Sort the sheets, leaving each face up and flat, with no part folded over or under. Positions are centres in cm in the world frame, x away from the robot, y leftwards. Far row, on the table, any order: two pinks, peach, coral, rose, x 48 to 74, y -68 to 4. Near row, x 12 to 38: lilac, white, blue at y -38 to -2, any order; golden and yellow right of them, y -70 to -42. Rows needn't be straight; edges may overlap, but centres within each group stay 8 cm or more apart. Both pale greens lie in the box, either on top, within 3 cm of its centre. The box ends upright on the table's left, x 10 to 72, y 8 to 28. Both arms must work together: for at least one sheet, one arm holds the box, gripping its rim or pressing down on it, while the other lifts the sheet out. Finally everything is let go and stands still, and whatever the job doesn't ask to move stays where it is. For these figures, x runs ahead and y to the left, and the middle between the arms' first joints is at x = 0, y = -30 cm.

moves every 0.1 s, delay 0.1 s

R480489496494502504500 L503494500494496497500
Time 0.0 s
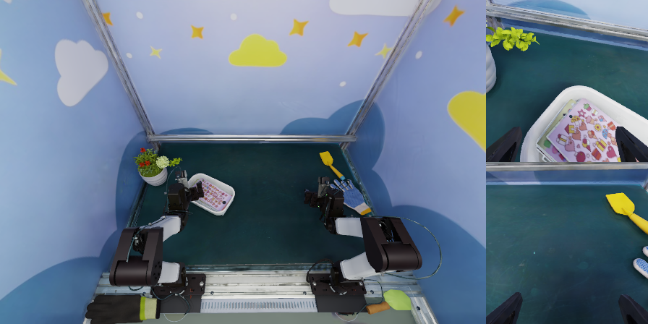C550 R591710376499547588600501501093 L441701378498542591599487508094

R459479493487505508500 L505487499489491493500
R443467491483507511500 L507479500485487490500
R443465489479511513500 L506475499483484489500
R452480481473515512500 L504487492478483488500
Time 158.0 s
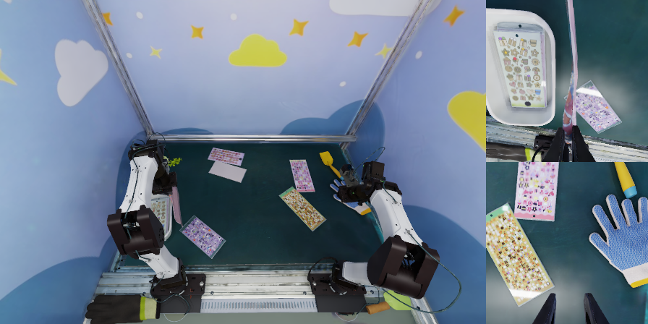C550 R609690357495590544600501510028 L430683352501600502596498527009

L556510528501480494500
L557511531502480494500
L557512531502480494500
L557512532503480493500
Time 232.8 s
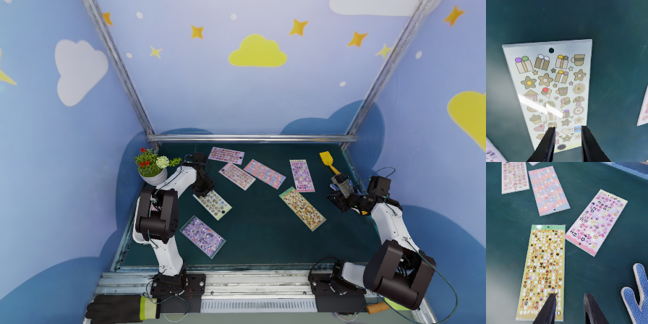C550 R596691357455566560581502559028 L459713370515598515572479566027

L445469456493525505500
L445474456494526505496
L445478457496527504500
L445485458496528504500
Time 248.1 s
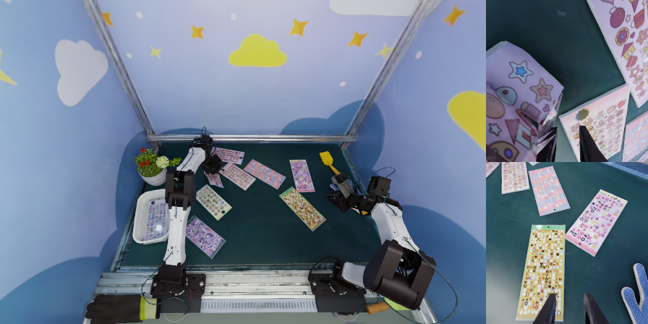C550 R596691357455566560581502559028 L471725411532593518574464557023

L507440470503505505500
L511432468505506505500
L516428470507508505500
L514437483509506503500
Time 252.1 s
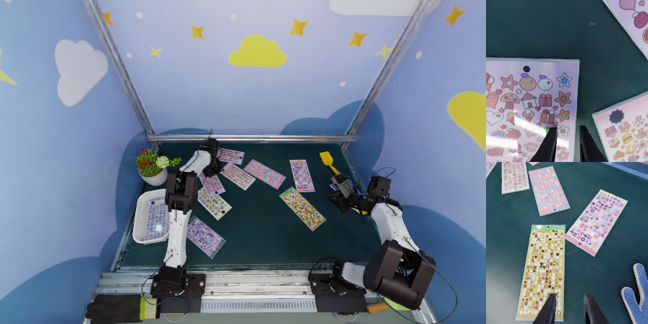C550 R596691357455566560581502559028 L464725407500597525586487549023

L501502501
hold
hold
hold
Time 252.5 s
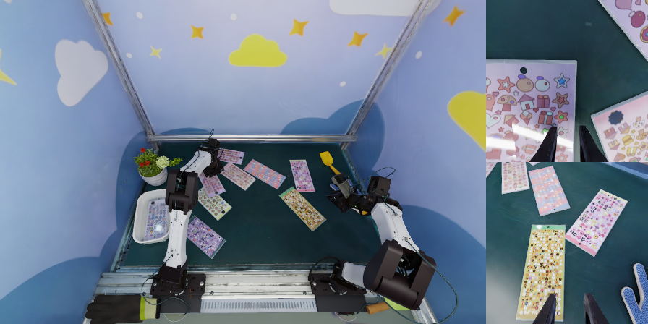C550 R596691357455566560581502559028 L464725408499596526587488548023

hold
hold
L500501499499500500494
L500502499499500500494
L500502499499500500489
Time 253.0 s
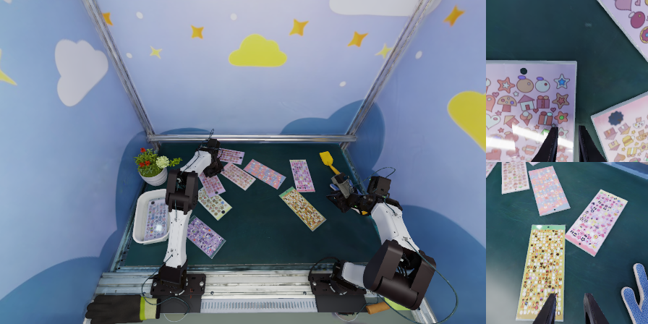C550 R596691357455566560581502559028 L464726408499596526587488548020

L500501499499500500490
L501501500499500499492
L501501499499500499494
L501500499499500499495
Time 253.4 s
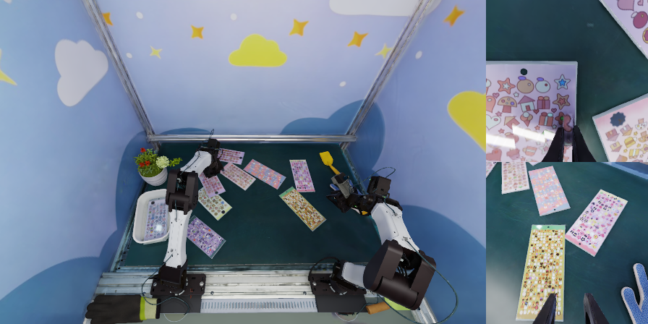C550 R596691357455566560581502559028 L464726408498597526587489548009

L501500499499500499495
L501500500500500499504
hold
hold
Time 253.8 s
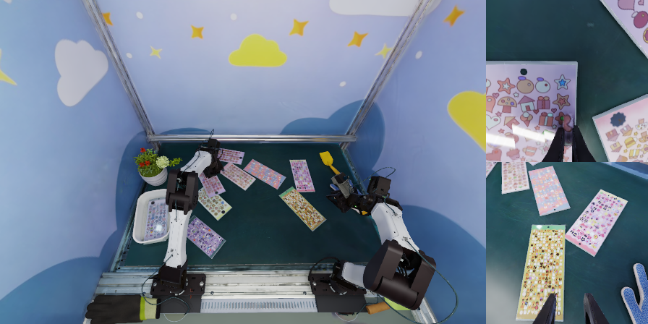C550 R596691357455566560581502559028 L464726408498597526587489548009

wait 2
L499496506
L499493513500499499500
L497493521501497499500
L496494526502496499500
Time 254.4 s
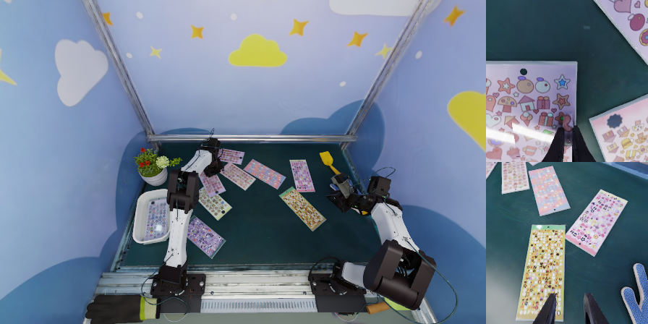C550 R596691357455566560581502559028 L465726410499597525587488548009

L491494525502494500500
L489495526502492501500
L490495516502493501500
L491495506501495501500
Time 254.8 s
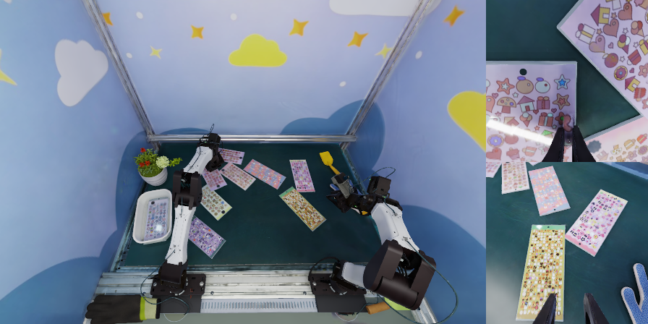C550 R596691357455566560581502559028 L465726419500596527585486550009

L492495499500496502500
L492495499500496502500
L492495500500496502500
L493495501501496502500
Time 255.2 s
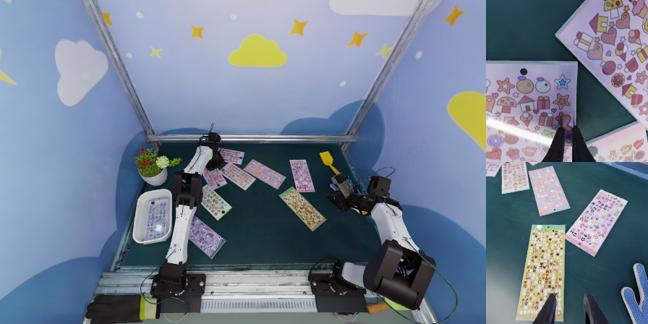C550 R596691357455566560581502559028 L465726420500596528585485551009

L493495501501497502500
L494495501
L495495501
L496495501
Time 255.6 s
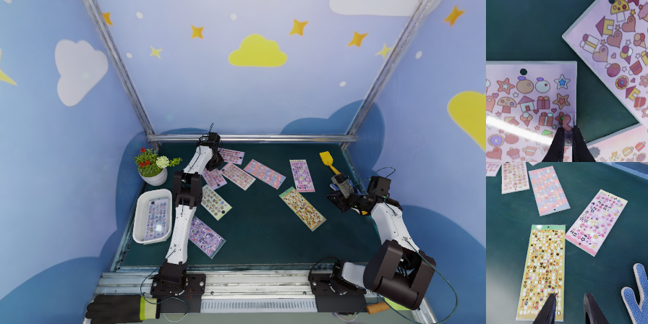C550 R596691357455566560581502559028 L464726419499596527583486553009

L498495501
L499496501
L500496501
L500496501
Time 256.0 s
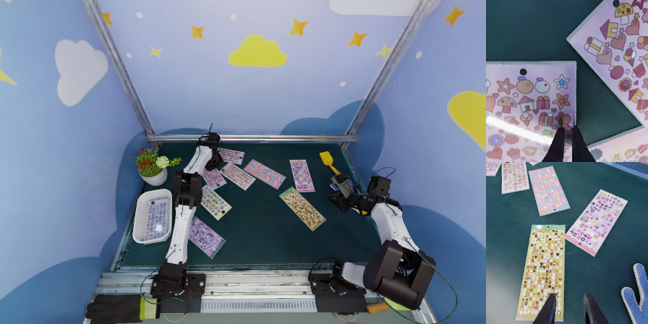C550 R596691357455566560581502559028 L463726419498596527583487554009

L500496500
L500496500
L500496500
L500496500
L501496500
L501496500
L501497500
L501497501
L502497501
